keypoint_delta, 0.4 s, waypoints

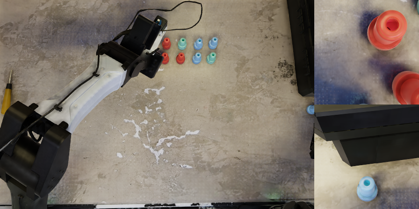R 442 682 89, 12 56 82, 99 0 -15, 40. L -17 727 294, 23 89 38, 86 0 -52, 25. Camera 752, 1 98 21, 100 -1 0

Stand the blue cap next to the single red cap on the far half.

R501516518493502500504503499 L499507500494500505508500497
